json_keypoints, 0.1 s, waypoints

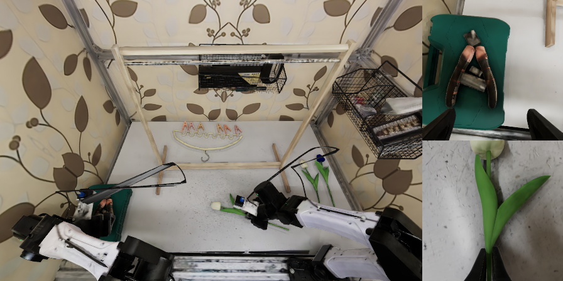R 184 -82 23, 15 46 -87, 94 -33 -1, 6. L 129 451 141, 51 5 -86, 11 -99 1, 85. Camera -58 63 802, 64 1 -77, 1 -100 0
{"right": {"points": [165.6, -137.9, 128.3, 171.4, -78.2, 23.5, 196.3, -86.8, 23.3]}, "left": {"points": [67.0, 445.5, 243.9, 134.6, 399.0, 141.9, 122.9, 503.0, 140.4]}}

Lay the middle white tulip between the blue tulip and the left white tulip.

{"right": {"points": [163.7, -149.0, 187.3, 174.5, -89.1, 83.5, 193.3, -95.9, 83.4]}, "left": {"points": [67.2, 445.3, 243.7, 134.9, 398.9, 141.6, 123.9, 503.4, 140.8]}}
